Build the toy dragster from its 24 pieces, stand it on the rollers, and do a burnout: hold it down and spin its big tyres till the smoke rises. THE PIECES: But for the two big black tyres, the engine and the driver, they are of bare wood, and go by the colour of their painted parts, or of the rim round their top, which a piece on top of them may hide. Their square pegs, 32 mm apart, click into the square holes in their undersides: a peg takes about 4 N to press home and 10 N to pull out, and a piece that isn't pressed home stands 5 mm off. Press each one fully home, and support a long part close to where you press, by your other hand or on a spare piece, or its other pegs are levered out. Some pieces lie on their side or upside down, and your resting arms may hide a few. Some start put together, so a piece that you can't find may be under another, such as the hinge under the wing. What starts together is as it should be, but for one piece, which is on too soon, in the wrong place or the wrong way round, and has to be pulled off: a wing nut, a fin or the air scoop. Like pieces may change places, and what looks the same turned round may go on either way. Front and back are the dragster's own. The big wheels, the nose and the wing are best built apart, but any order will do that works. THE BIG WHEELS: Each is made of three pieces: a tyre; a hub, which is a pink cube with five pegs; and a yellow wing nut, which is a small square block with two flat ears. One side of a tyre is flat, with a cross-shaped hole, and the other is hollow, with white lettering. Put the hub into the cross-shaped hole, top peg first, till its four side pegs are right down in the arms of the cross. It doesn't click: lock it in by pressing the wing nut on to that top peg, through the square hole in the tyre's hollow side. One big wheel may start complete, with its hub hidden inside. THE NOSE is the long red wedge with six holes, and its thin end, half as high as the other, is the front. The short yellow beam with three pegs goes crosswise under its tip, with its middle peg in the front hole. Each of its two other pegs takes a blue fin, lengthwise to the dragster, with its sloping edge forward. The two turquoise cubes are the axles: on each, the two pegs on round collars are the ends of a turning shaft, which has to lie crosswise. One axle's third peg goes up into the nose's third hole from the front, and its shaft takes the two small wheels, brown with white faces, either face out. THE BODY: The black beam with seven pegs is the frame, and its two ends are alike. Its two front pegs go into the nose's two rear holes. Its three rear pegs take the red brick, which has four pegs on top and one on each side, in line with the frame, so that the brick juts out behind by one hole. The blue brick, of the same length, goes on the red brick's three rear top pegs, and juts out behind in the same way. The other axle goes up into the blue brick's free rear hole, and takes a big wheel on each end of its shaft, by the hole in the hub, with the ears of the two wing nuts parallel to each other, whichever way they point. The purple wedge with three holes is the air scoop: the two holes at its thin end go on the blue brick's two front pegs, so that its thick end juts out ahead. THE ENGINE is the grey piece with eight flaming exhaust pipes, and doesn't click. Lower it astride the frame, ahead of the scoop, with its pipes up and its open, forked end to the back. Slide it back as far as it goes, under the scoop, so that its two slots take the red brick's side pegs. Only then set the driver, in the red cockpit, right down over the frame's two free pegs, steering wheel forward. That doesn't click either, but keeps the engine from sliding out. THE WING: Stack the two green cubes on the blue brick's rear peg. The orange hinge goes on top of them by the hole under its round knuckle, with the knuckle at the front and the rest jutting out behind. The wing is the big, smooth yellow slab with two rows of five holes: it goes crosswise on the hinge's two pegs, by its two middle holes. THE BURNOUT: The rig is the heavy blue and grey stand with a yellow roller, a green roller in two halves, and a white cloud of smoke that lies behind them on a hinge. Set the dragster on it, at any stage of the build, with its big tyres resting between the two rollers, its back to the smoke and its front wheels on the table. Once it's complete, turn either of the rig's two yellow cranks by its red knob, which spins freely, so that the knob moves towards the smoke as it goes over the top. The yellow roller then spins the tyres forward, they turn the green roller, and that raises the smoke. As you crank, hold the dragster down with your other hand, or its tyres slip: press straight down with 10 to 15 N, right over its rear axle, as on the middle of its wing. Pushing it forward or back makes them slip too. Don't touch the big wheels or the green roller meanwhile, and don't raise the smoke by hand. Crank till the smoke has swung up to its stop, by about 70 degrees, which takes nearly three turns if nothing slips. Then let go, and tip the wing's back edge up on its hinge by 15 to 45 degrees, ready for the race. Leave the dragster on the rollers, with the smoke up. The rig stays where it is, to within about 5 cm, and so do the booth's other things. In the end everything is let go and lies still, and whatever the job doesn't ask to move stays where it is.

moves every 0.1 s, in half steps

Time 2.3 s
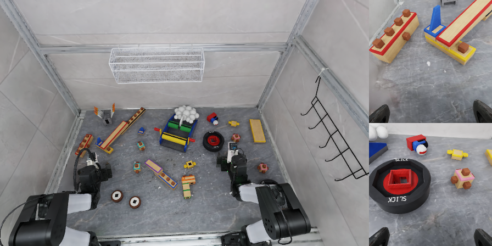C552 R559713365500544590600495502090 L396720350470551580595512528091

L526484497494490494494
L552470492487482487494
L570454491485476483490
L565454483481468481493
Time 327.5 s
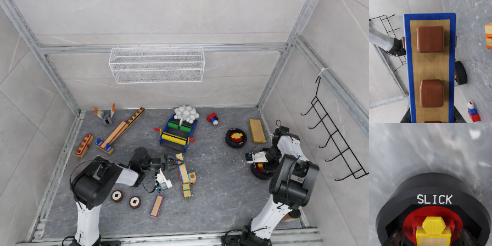C552 R603719350500600500509500600050 L503698343600502504497597525031

R500502500500500500460
R498502500500500500460
R498502500500500502462
R498502500500502502462
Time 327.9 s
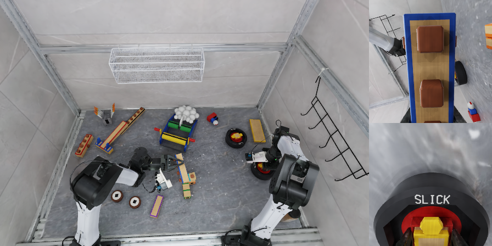C552 R603720350500600500509500600038 L503698343600502504497597525031

R498502500500502500462
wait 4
R498472496
R496442494
R494418492
R488398491
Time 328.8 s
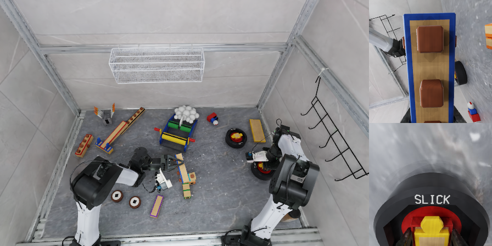C552 R603716349499600498510502599038 L503698343600502504497597525031

R480386493506500498490
R455398480508498500490
R435416469508498502490
R420432462506498504490
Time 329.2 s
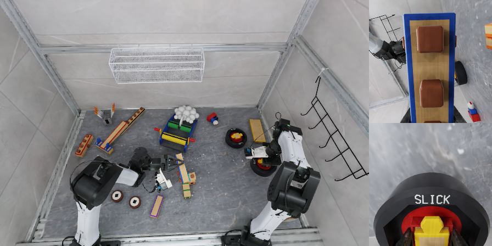C552 R596704348500600501508499600038 L503698343600502504497597525031

R439454467
R441458471506498504490
R439456473508496502490
R429450469510494500490
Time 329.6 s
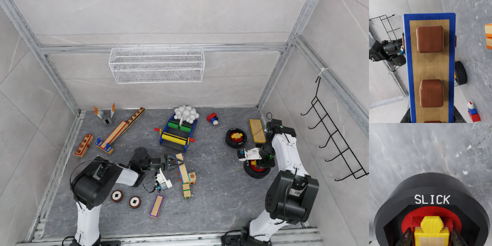C552 R586700344499600502504498600038 L503698343600502504497597525031

R421440470514492499490
R423440469514492497490
R435446469512494497490
R439444473512494495490
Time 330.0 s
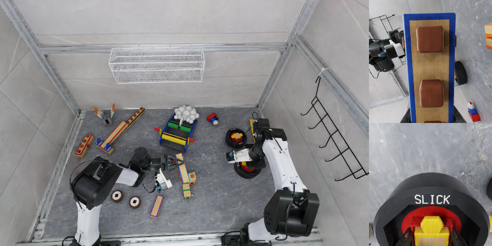C552 R573693341499600508496492600038 L503698343600502504497597525031

R441440477514494493490
R445440479514496493490
R443436479516496493490
R441434481518496495490
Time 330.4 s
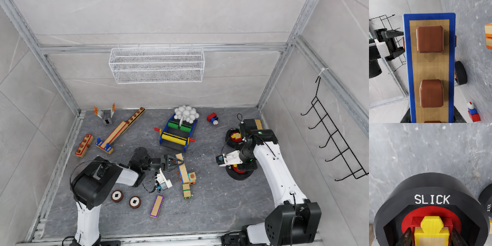C552 R561688337502599511489489599038 L503698343600502504497597525031

R439432485520496497490
R437430485522496499490
R437428485522498499490
R439430485520498501490
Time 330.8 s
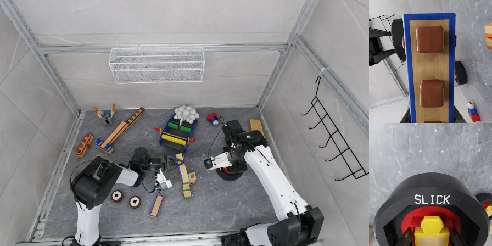C552 R548681333502599516481485597038 L503698343600502504497597525031

R434436489518496501490
R434444493516494501490
R452456498514498501490
R456466502512496501490
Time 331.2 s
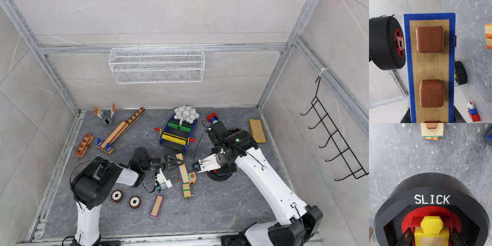C552 R537676330501598520474481595039 L503698343600502504497597525031

R462470504512496501490
R468468507512496503490
R466472508512496505490
R471478511512498505490
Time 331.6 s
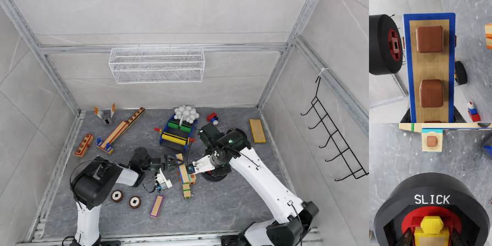C552 R532675329501598521471480593039 L503698343600502504497597525031

R475480511512498505490
R483486515512500505490
R491490522512502505490
R495494522512502505490
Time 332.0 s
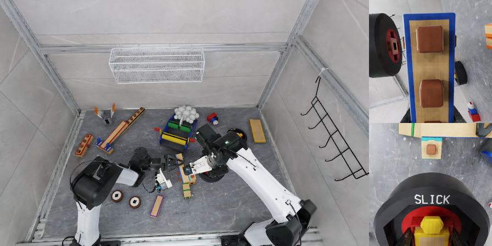C552 R529676329500598522470479593039 L503698343600502504497597525031

R495500520510502504490
R497504520510502502490
R497500520510500504490
R497498520510500504490
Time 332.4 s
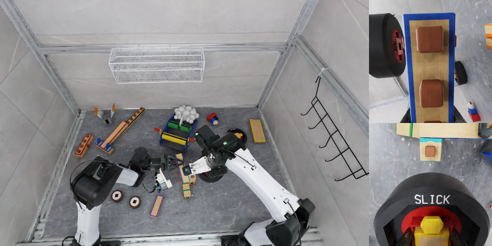C552 R529678330500598522470479593039 L503698343600502504497597525031

R499492518510500504490
R497488516510500504490
R499486514510500504490
R499486512508500504490
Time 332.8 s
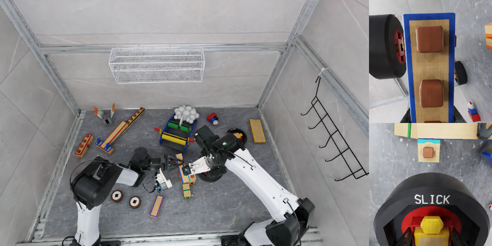C552 R529679330500597523470478593039 L503698343600502504497597525031

R499486512508500502490
R499486512508500502490
R499486512508500502490
R499486512508500502490
R501486512508500502490
R499486512508500502490
R500486510508500504490
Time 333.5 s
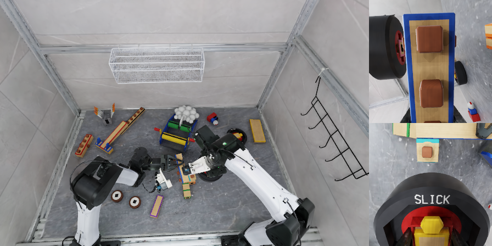C552 R529679331500597523470478593039 L503698343600502504497597525031

R500486508508500504490
R500488508506500504490
R502488506506500502490
R502488506506500502490
R502488506506500502490
R502488506506500502490
R502488506506500502490
R502488506506500502490
R502488506
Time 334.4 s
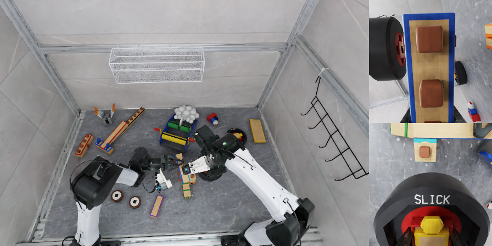C552 R529679331500597524470477593039 L503698343600502504497597525031

R502488504
R500490502
R500490502
R498492502
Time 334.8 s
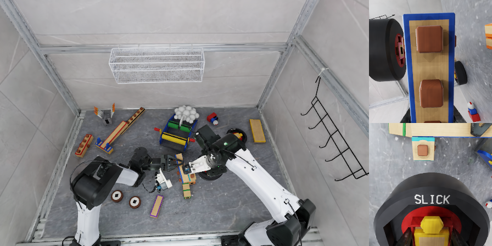C552 R529678332500597526470475592039 L503698343600502504497597525031

R498494502
R498494502
R498494502
R498494502
R498494500
R498494500
R500494500
R498494500
R498494500
R498494502
R478504493
R459512484498500502490
R449514478
R447520476498504504490
R451520480498506504490
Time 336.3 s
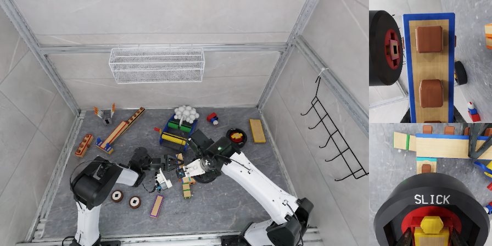C552 R522678328497596527468473591039 L503698343600502504497597525031

R453522482498508504490
R457524482496508502490
R463526484496508500490
R474522489496506500490
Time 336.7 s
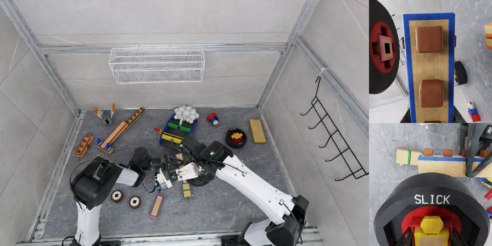C552 R516679325495596527469472591039 L503698343600502504497597525031

R478522491498506500490
R480522491498506498490
R480522491496504498490
R486530495494504496490
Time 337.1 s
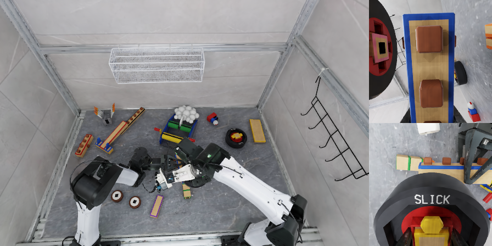C552 R513679324494596528470471591039 L503698343600502504497597525031

R492534500494504496490
R494534502496504498490
R496536500496504496490
R496532502496504498490
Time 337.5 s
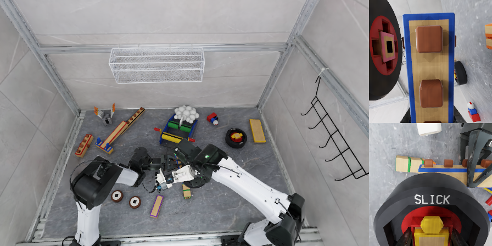C552 R513682325494596528470472591039 L503698343600502504497597525031

R496528502
R496524500
R496522498496502498490
R498520498496502496490
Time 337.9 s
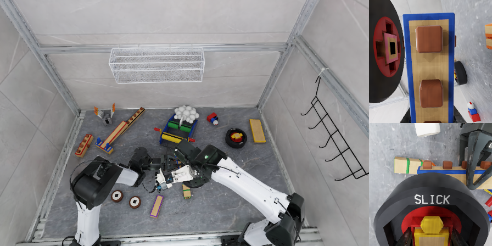C552 R512683325494596528470471591039 L503698343600502504497597525031

R498520496494502496490
R500520496494502496490
R500520496494502496490
R498520496494502496490
R498520494494502496490
R498520496494502496490
R498520496494502496490
R498520496494502496490
R498520496494502496490
R498520496494502496490
R500518496496502496490
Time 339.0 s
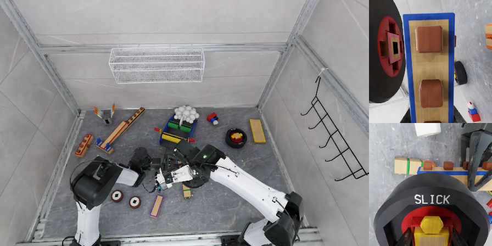C552 R512684325495596527470472591039 L503698343600502504497597525031

R500514496
R502508496
hold
hold
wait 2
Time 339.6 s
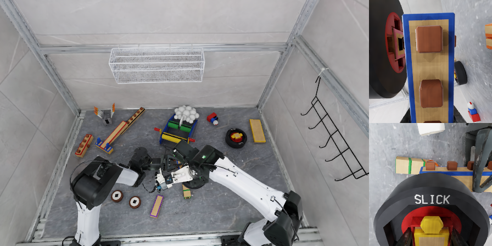C552 R512685325496596526471474592039 L503698343600502504497597525031

hold
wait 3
R498498500
R496500498
R496500498
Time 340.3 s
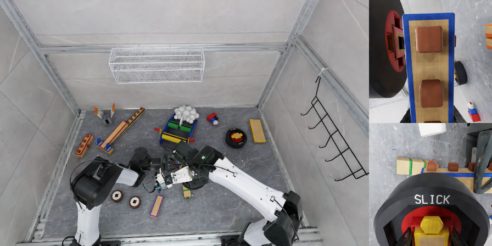C552 R512685324496596526471473592039 L503698343600502504497597525031

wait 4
R500502502
R500504504
R500506504
R502508504
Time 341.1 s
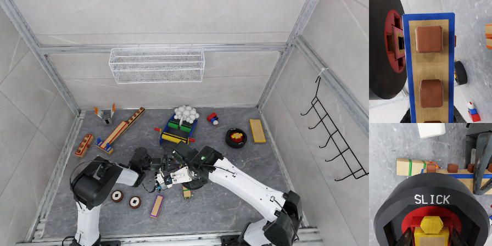C552 R512686324496596527471473592039 L503698343600502504497597525031

R502510504 L500496500
R502512504 L502494498502500498490
R502512502 L502488498
R502512502498500498490 L502484496504502496490
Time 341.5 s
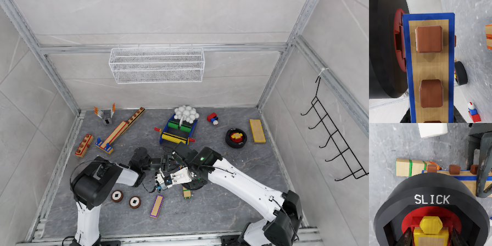C552 R512687324496596527471473592039 L503698343600502504497597525031

R502510502 L502480496506502496490
R502510502 L502476496506502494490
R504510502496500498490 L502476496506504494490
R502512500 L502474496506504494490
R502512500 L502474496506504494490
R502512500 L502474496506504494490
R502508500 L502480496504502496490
R500506500 L500486498
R500504500498500500490 L500492500502500498490
R500502500 L500494500
R500502502 L498498502500500500490
R498498502500500502490 L498502502498498500490
L498502502
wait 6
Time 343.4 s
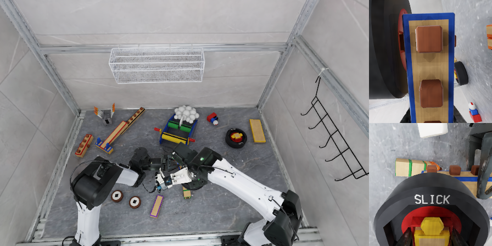C552 R512688325496596527471473592039 L503698343600502504497597526031

R502510500498500498490 L502482496504502496490
R506520498494500494490 L507460488512508491490
R508528496492502492490 L507440484517510487490
R510536494490502490490 L509424478523514483490
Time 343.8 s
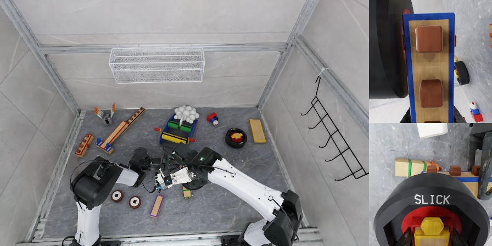C552 R512688325496596527471473592039 L503697343600501504498596526031

R510540494490500490490 L509428478521514485490
R510540494490500490490 L507432478521514487490
R508530496494500494490 L505456486512508493490
R504520498496500496490 L504476492508506496490
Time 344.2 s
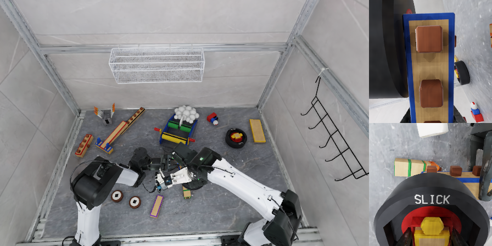C552 R512688325497596527471473592039 L503697343600501504498596526031

R502514498498500498490 L502484496504504498490
R502508498 L500496498502502500490
R500504500500500500490 L500506500498500502490
R498500500500500502490 L498514502496498504490
R498496500 L498520504494498506490
R498494500502500504490 L496526504494498506490
R498494500 L498528504492498506490
R498494500 L498526502494498506490
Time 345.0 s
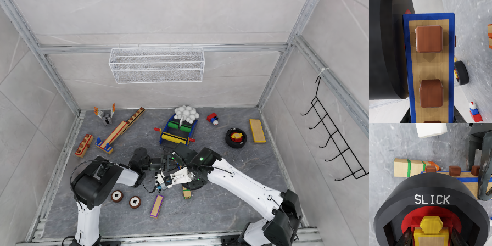C552 R512688325496596527471473592039 L503698343600501504498597526031

R498494500 L500524502494498506490
R498496500 L500518500496498506490
R500498500500500502490 L500512498496500504490
R500502500 L502506498498500502490
L500506498
L500506500
L500506500
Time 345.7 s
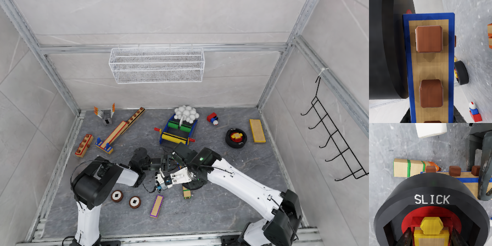C552 R512689325496596527471473592039 L503698343600501504498597526031

L500506500
L500506500
L500506500
L500506500
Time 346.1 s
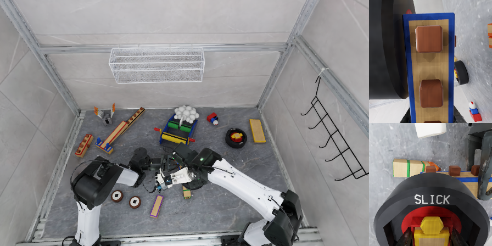C552 R512689325496596528472472592039 L503698343600501504498597526031

L500506500
L500506500
L500506500
L500504500
L500504500
L500504500
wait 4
R500500498500500498515
R500498498500500498515
R500498498500500498514
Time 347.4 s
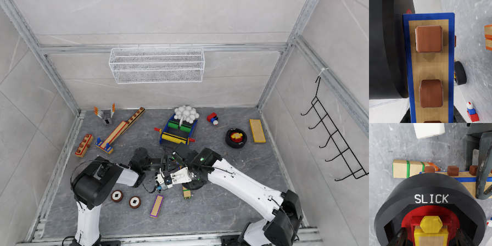C552 R511689325495596528472472592052 L503699343600502505497597524031

hold
R504500500 L500496500
R506500500 L500494500
R506500500 L500494500
R504500500 L500496500
R515478485496500494500 L500494500
R525456471492500492500 L500494500
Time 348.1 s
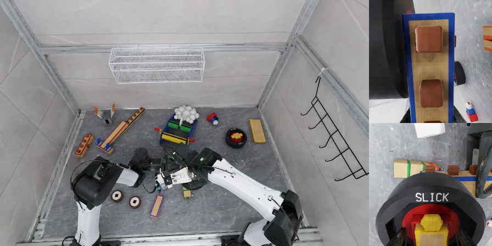C552 R512688325496596527472473592052 L503699343600503505496597524031

R526432465492502490500 L500494500
R522420463494502492500 L500494500
R540438450494502492500 L500494500
R565460437494502490500 L500494500
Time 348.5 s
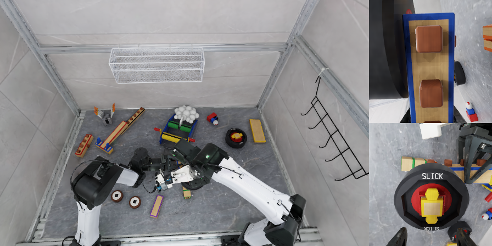C552 R513676321495596527472473592052 L503699343600503505496597524031

R571478437493502488500 L500494500
R575492433495502488500 L500496500
R577508433493502488500 L500496500
R567516443493502486500 L500496500
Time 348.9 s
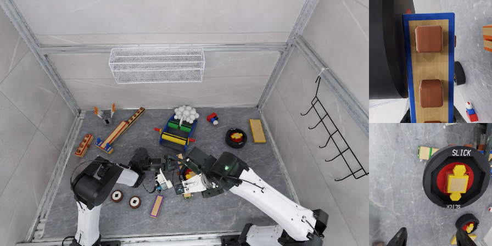C552 R523673311495596526471474592052 L503699343600503505496597524031

R562512449495502488500 L500496500
R556510452496502490500 L500496500
R556514456497504488500 L496484504492492496490
R554510462497504488500 L494472510480484493490
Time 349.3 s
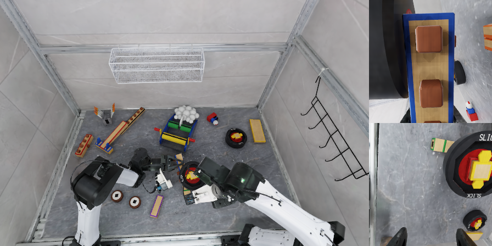C552 R530673304494596526471474592052 L502699343600502506496597522031

R537510478497504488500 L494470508466478492490
R527512487497502488500 L496462504460478490490
R518512495497502488500 L498456500458478488490
R514512497497502488500 L498456500457478486490
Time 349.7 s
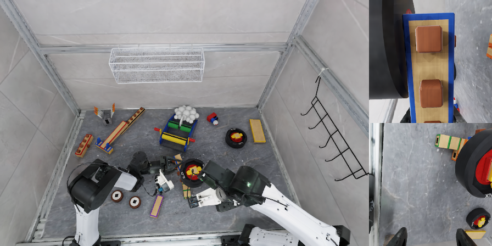C552 R533673302494597525472474592052 L502699342599503516496600502031

R514510497499502488500 L496460502457478484490
R514510497499502488500 L496460502457476484490
R514510497499502488500 L496458502457476482490
R514510499499502488500 L496454502457476480490
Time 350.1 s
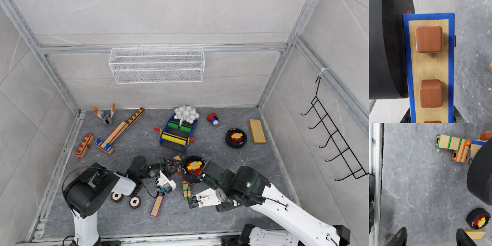C552 R532673302494597525472474592052 L501698341597504526501598478031

R514510499499502488500 L496456504457476478490
R514510499499502488500 L494458504457476476490
R514510499499502488500 L494460504457476476490
R514510499499502488500 L494458504459476474490
